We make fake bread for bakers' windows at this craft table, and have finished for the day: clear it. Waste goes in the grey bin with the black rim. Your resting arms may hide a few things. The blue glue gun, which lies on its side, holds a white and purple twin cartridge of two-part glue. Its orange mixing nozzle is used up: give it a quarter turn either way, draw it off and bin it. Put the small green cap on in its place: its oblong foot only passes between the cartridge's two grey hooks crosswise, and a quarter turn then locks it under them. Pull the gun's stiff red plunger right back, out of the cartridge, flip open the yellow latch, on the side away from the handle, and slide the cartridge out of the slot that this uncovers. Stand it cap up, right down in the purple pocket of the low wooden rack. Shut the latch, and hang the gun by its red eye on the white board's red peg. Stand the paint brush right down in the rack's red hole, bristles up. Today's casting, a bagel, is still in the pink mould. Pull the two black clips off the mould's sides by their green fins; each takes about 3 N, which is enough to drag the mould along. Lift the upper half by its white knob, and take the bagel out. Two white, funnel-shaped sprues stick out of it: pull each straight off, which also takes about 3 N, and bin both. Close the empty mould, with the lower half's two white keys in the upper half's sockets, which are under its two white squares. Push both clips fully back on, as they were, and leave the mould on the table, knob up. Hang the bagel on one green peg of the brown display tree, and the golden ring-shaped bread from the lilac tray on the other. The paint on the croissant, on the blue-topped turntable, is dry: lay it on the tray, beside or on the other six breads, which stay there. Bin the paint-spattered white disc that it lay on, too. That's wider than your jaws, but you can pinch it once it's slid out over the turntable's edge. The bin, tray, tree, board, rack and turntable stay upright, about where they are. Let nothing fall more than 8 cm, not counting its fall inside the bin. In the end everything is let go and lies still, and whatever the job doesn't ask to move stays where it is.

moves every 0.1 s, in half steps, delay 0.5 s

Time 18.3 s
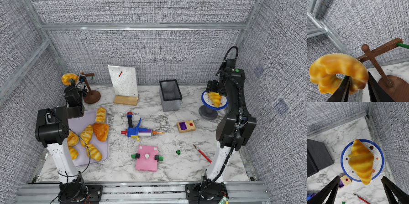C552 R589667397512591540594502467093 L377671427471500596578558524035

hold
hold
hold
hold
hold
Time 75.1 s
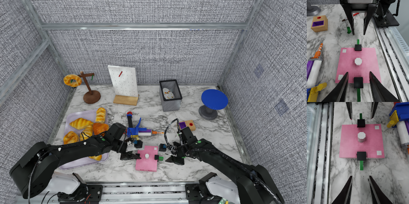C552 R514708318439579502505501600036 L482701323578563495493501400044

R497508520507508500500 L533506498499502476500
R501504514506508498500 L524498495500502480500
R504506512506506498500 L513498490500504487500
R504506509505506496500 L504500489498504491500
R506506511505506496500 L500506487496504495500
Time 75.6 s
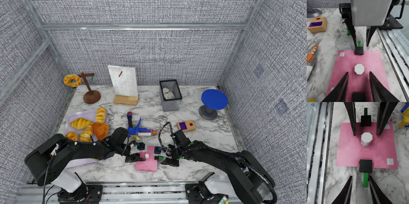C552 R508715317439579499503504600036 L488710322584554495495499400044

R506506508503506498500 L498510484494504499500
R504504505 L495514484493502500500
L496512485494502502500
L497510490
R500498503500500500464 L499502496500502500460
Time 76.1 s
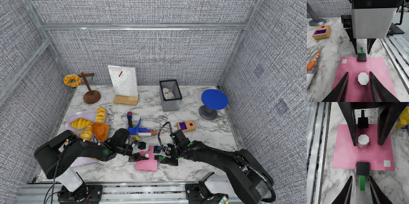C552 R508715318439579501504502600036 L491708324588547497495503400044

R498498501500500500464 L499500498500500500460
R498498501500500500485 L499502498500500500477
R500498500500500500494 L500502500500500500481
R498498501500500500494 L500502500500500500481
R500498500500500500494 L500502500500500500481
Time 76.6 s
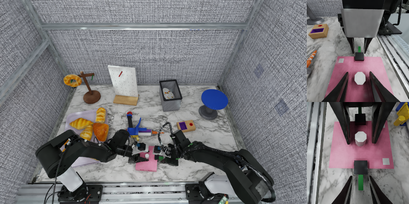C552 R508716319440580503506501600015 L491709322588547494494500400023

R506498501
R511498502
R514498502
R518498497
R520500497
R522500496
R525502494
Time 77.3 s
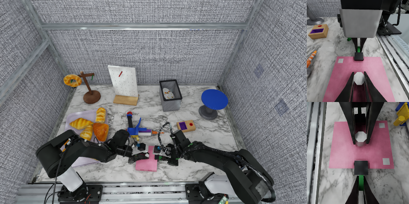C552 R508716319440580503506501600008 L491709322588547494494500400020

R527502493
R521502492
R517502492
R516502491
R516502488
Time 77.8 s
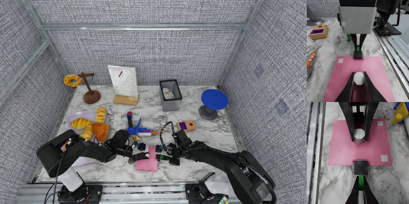C552 R511715319440580503507501600008 L491709322588546494494500400020

R518502487497494502494
R517502482497494502494
R514502482497494502494
R509502481496492505494
R502500483496492505494
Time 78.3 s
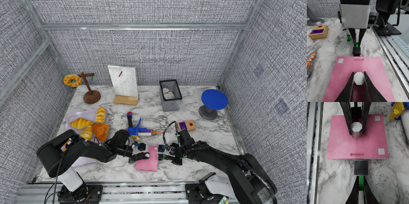C552 R515716320441581505509500600008 L491709322588546494494500400020

R501500484496494505494
R500500483494494505494
R500500483494494505494
R499500486495496504494
R500500490
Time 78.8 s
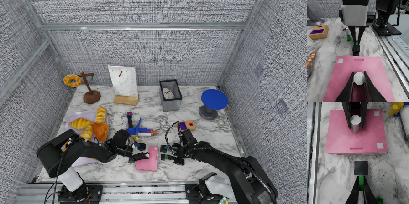C552 R517716320442581506508499600008 L491709322588546494494500400020

R499500496
hold
hold
hold
hold
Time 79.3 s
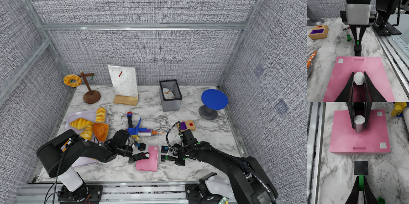C552 R517716319440580503506501600008 L491709322588546494493500400020

R501500502500500500536 L497500500498500501536
R501500502500500500536 L497500500498500501536
R500500500500500500525 L500500500500500500529
L505492506
L505492506
L504492509
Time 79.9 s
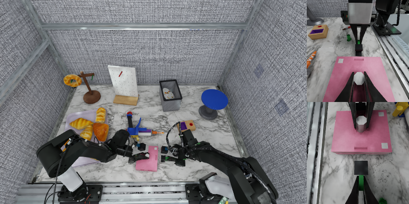C552 R517716318440580502506501600017 L491710321588547494493500400026

L503494508
R510492480490500497500 L478496491498504504500
R519482461480498493500 L453498473491510512500
R523476451476498491500 L439502461486514515500
R504440495495502504500 L419478475496510518500
R487412537514506515500 L405456493504508519500
R461408551521506525500 L406456510507504520500
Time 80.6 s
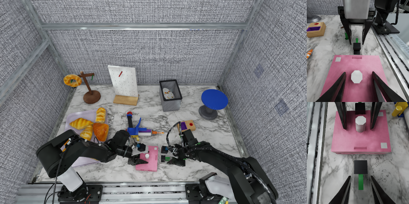C552 R517716318440580502506502600042 L490710320587548492492498400055

R442416546519504533500 L416470518505502521500
R443442527511504529500 L439494505500504520500
R435458520508502531500 L444522492497506522481
R430466517508500531500 L450532493500508520481
R445476513506502525500 L464522499502506513489
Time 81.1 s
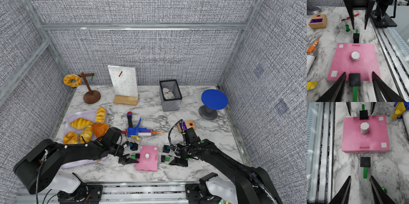C552 R518706318438578503507502600042 L474704322581558497495501400055

R450494507502500523500 L483510500502506506500
R455502506500502520500 L496502498501506502500
R456510501499500518500
R458504504500500517500 L503496500
R464496509505500516500 L503496500
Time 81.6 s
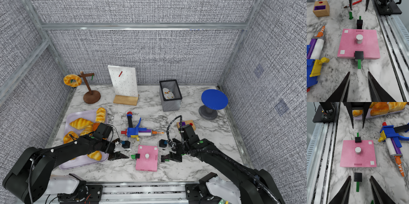C552 R507700320426567505506499600042 L463708324572569497496500400037

R468492514508502517500 L504494502
R470492513506502515500 L504494502
R471494511506502515500 L505492504
R471494511506502515500 L503494500
R471494511506502515500 L503494500
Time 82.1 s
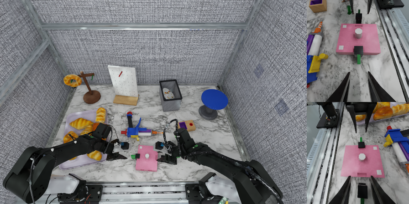C552 R502704318422562502505503600042 L462709323571571496494500400036

R476490511505502514500 L503496498
R480486513506502511500 L503496498
R484482512507502510500
R487486510506500508500
R490488507505500506500
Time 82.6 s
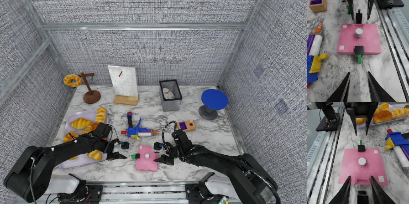C552 R498706318419558503505503600042 L462708324571571496494501400036

R491490504504500505500
R494492505
R495494504
R497498502
hold
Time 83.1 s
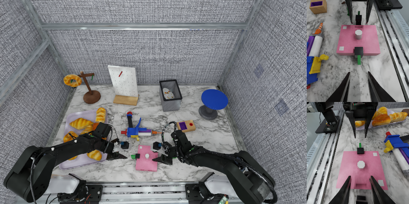C552 R497705319417556504505501600042 L462708323572570495493500400036

hold
hold
hold
R488510501 L518508507502498499500
R474518502 L535518514505496496500
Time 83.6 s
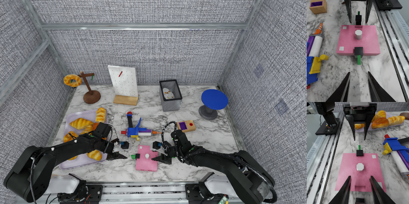C552 R496704320416554505505500600042 L462708323572570495493500400036

R464524505 L542532506502498499500
R461522514 L538544494500500503500
R467512522507508502500 L524544492
R469504525508508504500 L515540496501494504500
R478492524508508504500 L505528504504492505500
R485490524507506502500 L500520507504494505500
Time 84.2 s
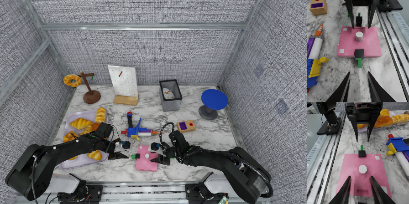C552 R493708318417555500502503600042 L467709324573568494492500400036

R491490522506506501500 L496516505504494505500
R493490520506506501500 L494518502504496505500
R493490520506506501500 L494516502504496505500
R493490520508506501500 L493518500502496506500
R495490516506504501500 L493516498501498504500
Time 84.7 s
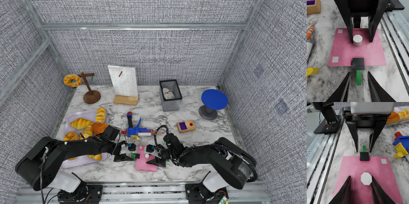C552 R489711318416555500503504600042 L471713323573568493492499400036

R497494512 L494512499
R499496506503500500460 L497506500501500502463
R501500502502500499460 L500502500501500502463
R503502500500500500480 L500500500500500500485
R503502500500500500481 L500500500500500500493
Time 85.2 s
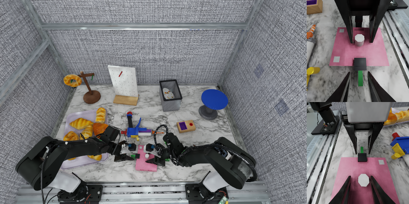C552 R488710320416555503505502600042 L471714323572569495493500400036

R503502500500500500481 L499500498500500500493
R502502499500500500481 L499500498500500500493
L493498500
L488500501
L484500502
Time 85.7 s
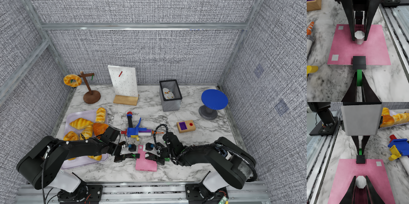C552 R487710320416554504505501600020 L470715323572570495493500400008

L482500499
L478500497
L475500496
L471500494
L471500494
L475500493
L477500492
L476500491
L476500491
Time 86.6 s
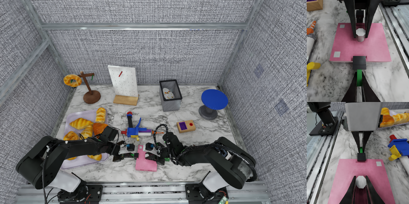C552 R487710320416554504505501600020 L468715324572569496493501400008

L476500491
L476502488
L476502488
L480502487
L486502485
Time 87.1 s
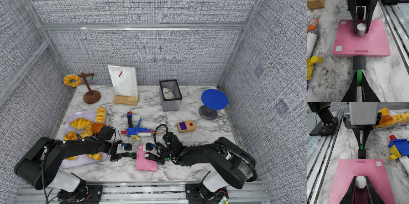C552 R487710320416554504505501600020 L464715325572569497494502400008

L489502486494500502493
L489500486494500502493
L489502486494500502493
L489502486494500502493
L493500488
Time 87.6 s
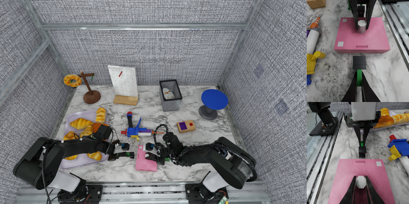C552 R487710320416554504505501600020 L462715325572569497493502400008

L496500491
L498500494
hold
hold
hold
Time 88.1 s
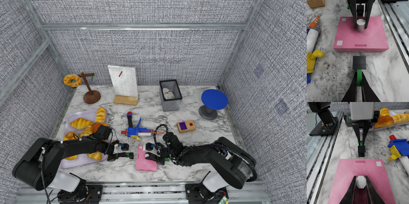C552 R487710320416554504505501600020 L461715324572569496493501400008

R501496502 L500500500500500500540
R502490503 L500500500500500500540
R501490502 L501500502500500500531
R501490502 L504496509
R501490502 L504494509
R500490503 L504494509
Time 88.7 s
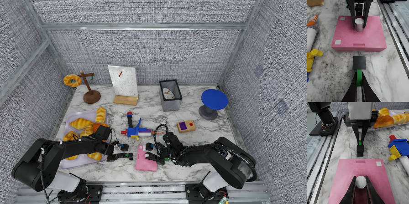C552 R487710320416554504505501600020 L461715323572570495493500400019

R500486503 L493476490496502501500
R498482501 L481458474486504505500
R497478502 L485434494496502501500
R496476505 L493422518508500497500
R493476508 L498440517506500495500
